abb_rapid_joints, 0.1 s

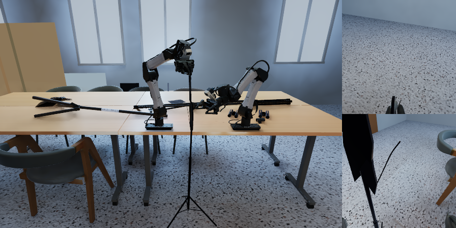R joints 118 69 27 29 -1 -1, -188 27 206, -49 85 -21, 86 50 1, 92. L joints -133 71 94 -47 27 12, -288 111 441, -89 -29 -35, -31 95 -2, 3. Camera -1335 174 594, 94 3 -34, 3 -100 -1
T_ROB_R: MoveAbsJ [118.2,68.9,27.3,29.3,-1.3,-0.9], vmax, fine, tool0;
T_ROB_R: g_MoveTo 91.8;
T_ROB_L: MoveAbsJ [-132.9,70.7,94.1,-46.7,27.4,12.0], vmax, fine, tool0;
T_ROB_L: g_MoveTo 3.2;

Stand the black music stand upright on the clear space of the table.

T_ROB_R: MoveAbsJ [120.6,80.1,26.6,42.1,-0.1,-0.4], vmax, fine, tool0;
T_ROB_L: MoveAbsJ [-134.8,77.0,104.5,-54.1,34.0,14.6], vmax, fine, tool0;
T_ROB_L: g_MoveTo 0.0;
